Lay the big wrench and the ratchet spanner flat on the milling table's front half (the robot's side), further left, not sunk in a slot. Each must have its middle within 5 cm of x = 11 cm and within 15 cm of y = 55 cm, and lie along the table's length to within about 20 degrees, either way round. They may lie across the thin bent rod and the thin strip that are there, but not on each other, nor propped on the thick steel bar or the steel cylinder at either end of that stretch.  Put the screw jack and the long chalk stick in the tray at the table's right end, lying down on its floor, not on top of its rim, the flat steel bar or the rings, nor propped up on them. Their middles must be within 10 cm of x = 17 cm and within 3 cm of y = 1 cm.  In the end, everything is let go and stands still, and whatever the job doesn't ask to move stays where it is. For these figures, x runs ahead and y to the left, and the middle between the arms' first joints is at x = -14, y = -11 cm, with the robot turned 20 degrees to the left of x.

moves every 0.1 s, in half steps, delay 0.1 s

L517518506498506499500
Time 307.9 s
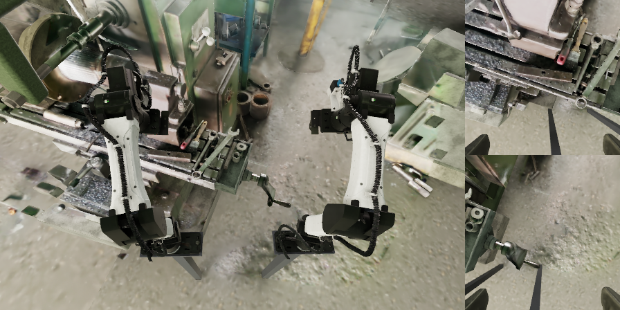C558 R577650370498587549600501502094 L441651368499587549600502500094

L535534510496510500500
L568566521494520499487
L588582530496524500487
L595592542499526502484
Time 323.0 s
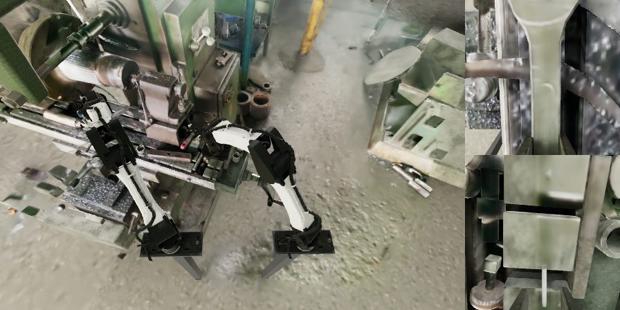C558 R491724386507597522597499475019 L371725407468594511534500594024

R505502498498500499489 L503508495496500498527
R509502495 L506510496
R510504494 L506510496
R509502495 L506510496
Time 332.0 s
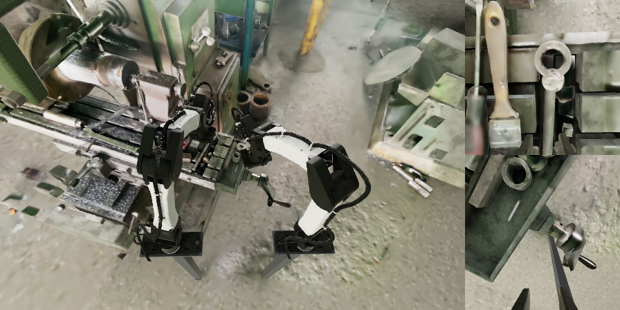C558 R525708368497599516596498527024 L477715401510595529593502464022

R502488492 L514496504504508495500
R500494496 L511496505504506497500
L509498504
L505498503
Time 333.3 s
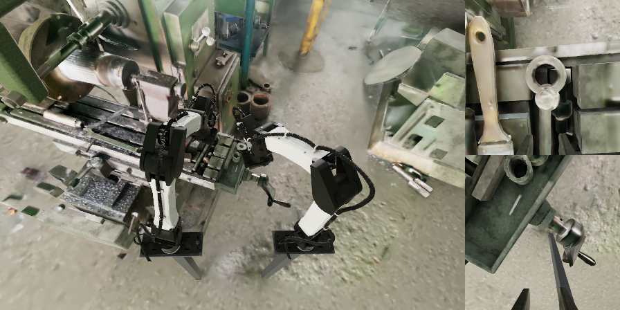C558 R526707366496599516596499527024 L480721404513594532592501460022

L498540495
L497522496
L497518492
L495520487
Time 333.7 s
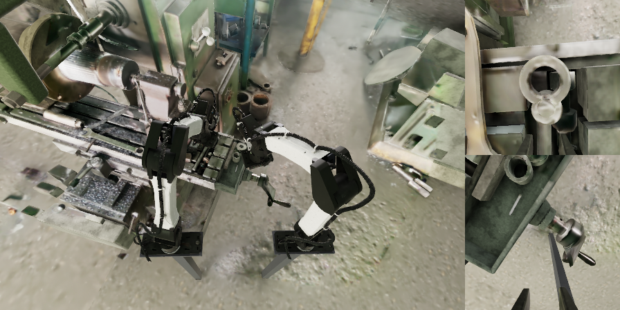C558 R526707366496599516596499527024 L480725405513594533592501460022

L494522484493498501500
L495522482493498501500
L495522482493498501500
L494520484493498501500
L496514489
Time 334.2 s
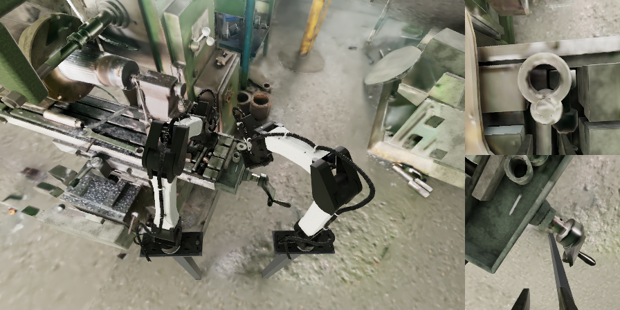C558 R526707366496599516596499527024 L480727404513594532592501460022

L498506495
hold
L498500499500498500478
L498498499500498500478
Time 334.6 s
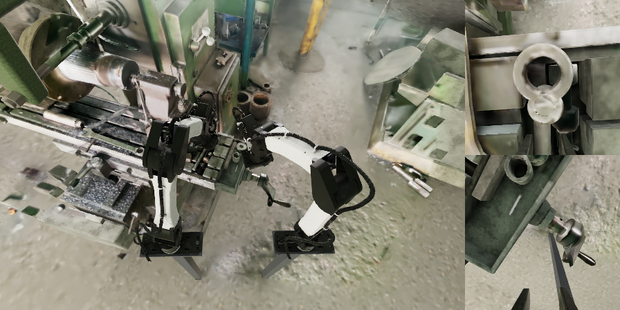C558 R526707366496599516596499527024 L479728403512594530592501460017

L500498500500498500488
L500498500500498500488
L500498500500498500488
L500496500
L500494500
L500484500
L500474500
L500456500
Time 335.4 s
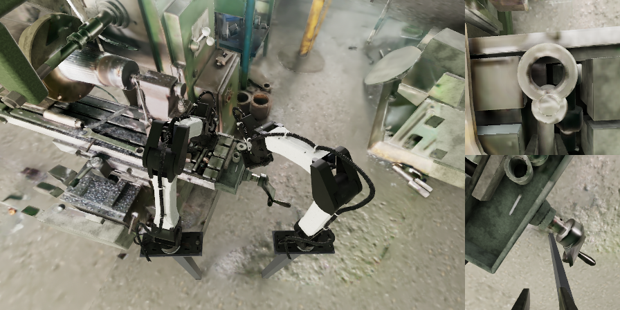C558 R526707366496599516596499527024 L479728403512594530592501460012

L500436500
L501408503
L501380507
L503386512510502498490
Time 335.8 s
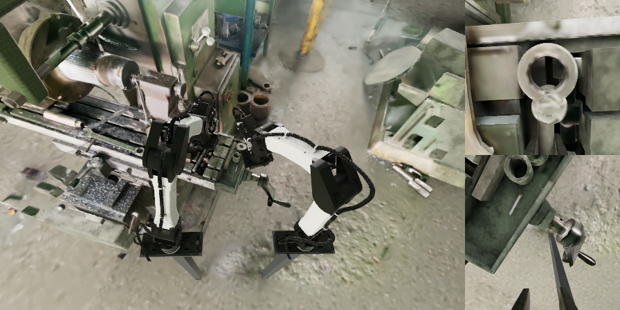C558 R526707366496599516596499527024 L479727401511596526592499461012

L503396517514502498490
L503414517514502498490
L503428517512502497490
L504430520514502498490
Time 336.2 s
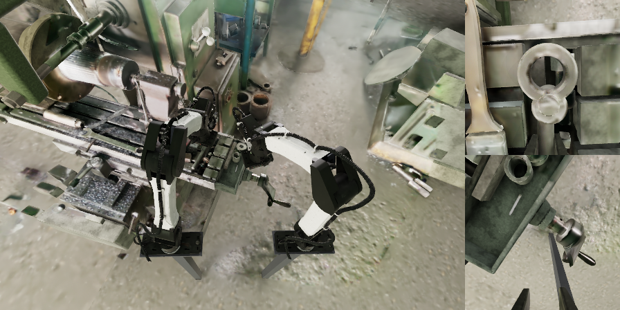C558 R526707366496599516596499527024 L479722400511596524592499461012

L506430525517502497490
L506434525517502497490
L505450518512502497490
L502474510507502499490
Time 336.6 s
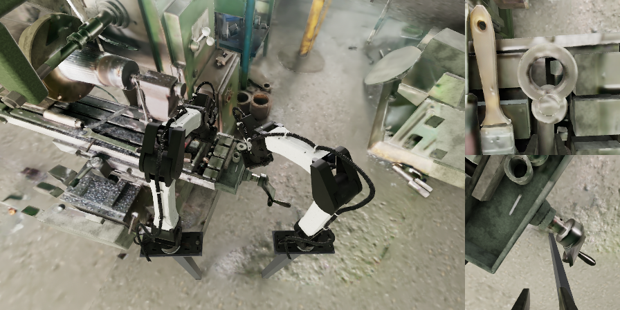C558 R526707366496599516596499527025 L479715402512595529592500461012

hold
L498512495
L498512495
L499510497
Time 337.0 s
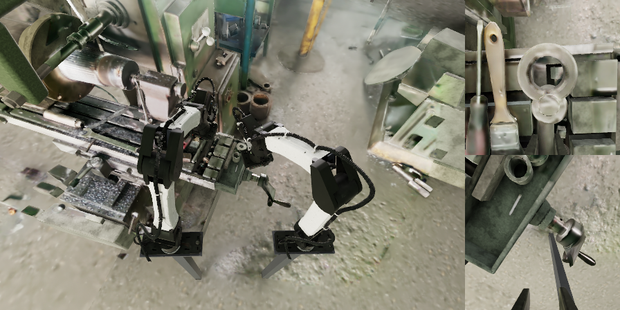C558 R526707366496599516596499527025 L479712403513594531592500461012

L499510497
L499510497
L499510497
L499510497
L499510497
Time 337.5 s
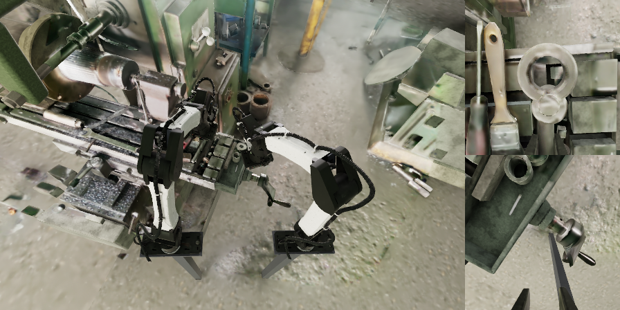C558 R526707367496599516596499527025 L479712403513594531592501461012

L499510497
L495508482498490499490
L488506468498480499490
L478496443500460500490
L470474433507444499490
L466458431515432501490
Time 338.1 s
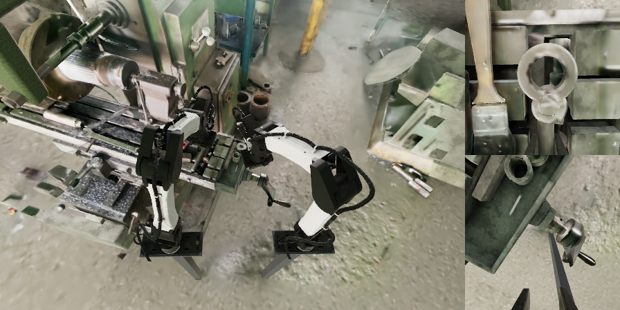C558 R526707367496599516596499527025 L478717394510596525595498468012

L460458435516424503490
L451468439514420502490
L442476440512418503490
L431480441509416504490
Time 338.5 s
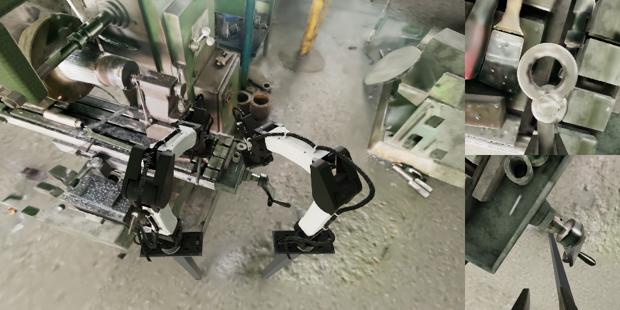C558 R526707367496599516596499527025 L473712380502596529600498498012

L421480443507416503490
L405484449505418503490
L391488451504418502490
L365492467504418502490
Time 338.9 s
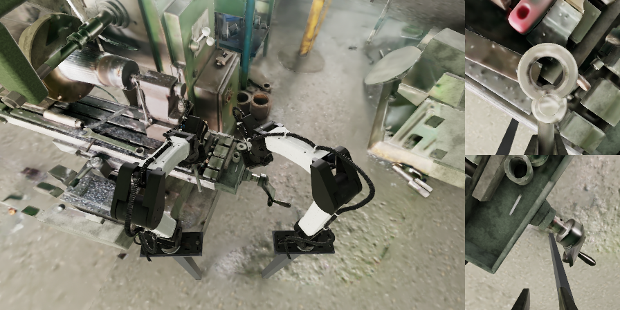C558 R526707367496599516596499527025 L465710372494595532595495532012

L353492479504420500490
R484502506502492501500 L343492506508428497490
R468504512502484501500 L341492523509436495490
R438508524505466503500 L347492543512446493490
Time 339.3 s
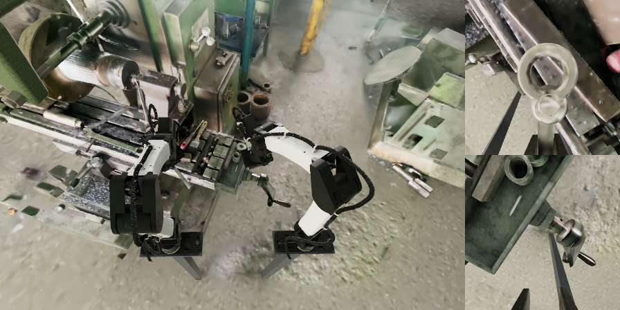C558 R525707367497599515596499528025 L442710369485594529574492566012

R410512531507450503500 L351490567518454491490
R391512539510438507500 L351484587525458494490
R385512543511434510500 L349480595529462496490
R384510545513432510500 L356486609528466498490
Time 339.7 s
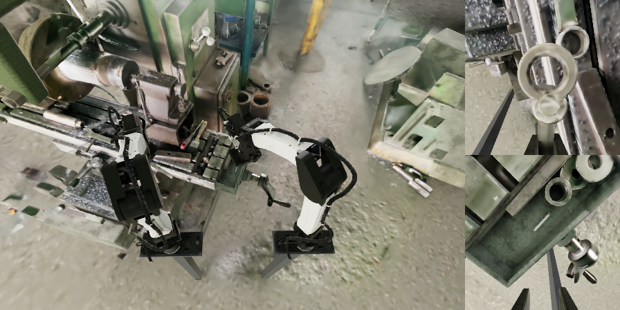C558 R513709371493599515588499547025 L418711374482595526551486585012

R385510543513432510500 L362492621529468496490
R384510540510430511500 L383504640529474496490
R383512538510430511500 L400512652530478497490
R393512534508434511500 L427516651529486496490
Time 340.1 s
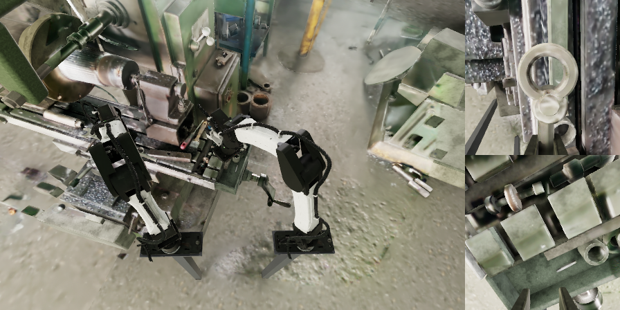C558 R496711379484598515570500572025 L398713389480593531538478590012

R404512526506440510500 L443516645528490498490
R429508515505452509500 L462508615523492498490
R451506506501462507500 L469500589521494499490
R474506494500474504500 L481492560515494501490
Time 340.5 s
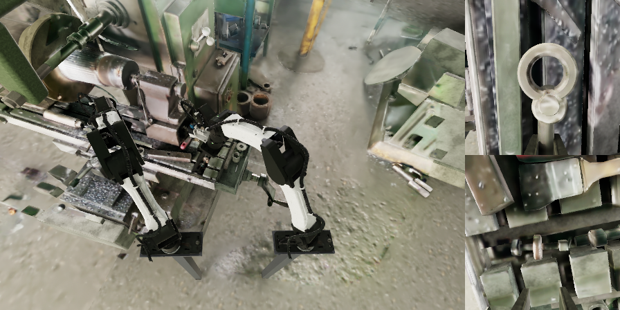C558 R482713384476596514550500587025 L390718406481591538534470589012

R485506491499484502500 L487490547513496501490
R493508488497488501500 L489490537513496501490
R494508489497490501500 L490492535511496501490
R494508489497492501500 L489492532511496501490
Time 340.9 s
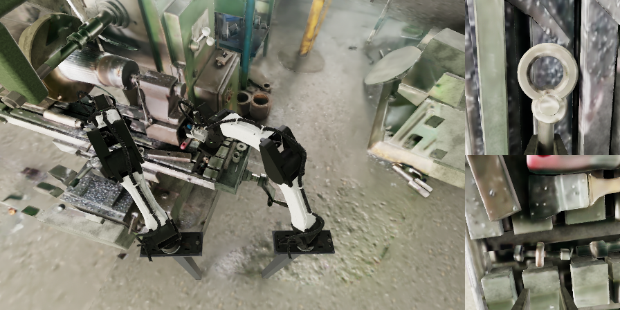C558 R480713385474596513545500589025 L390718409481590539534468589012

R494508490497492501500 L487492532510496502490
R495508491498494499500 L490494526510496502490
R497508492 L493494519508498502490
R498506495 L496494514
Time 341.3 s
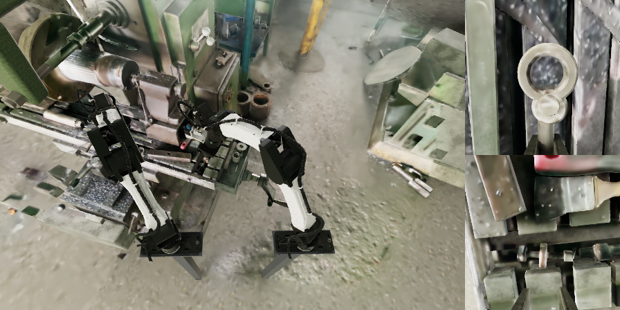C558 R480713384473596512542500591025 L389718411481589542532466588012

R501504498 L497496507
R503504499 L498498504
hold
hold
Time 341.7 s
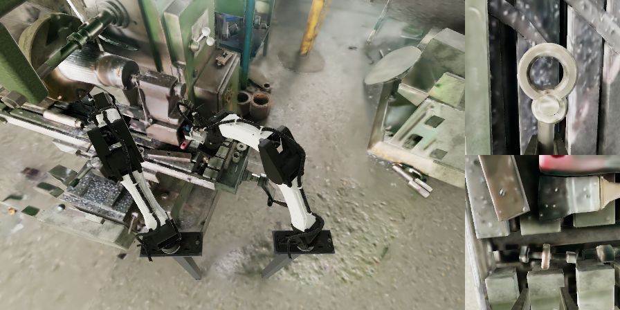C558 R479713384473596512542500591025 L388717413480588543532464588012

hold
R492530507498504499500 L502514501494500504490
R482558514498508499500 L505530504489500504490
R482556516500510500500 L502530505487500505490
R482548516503508504500 L500530500484498506490
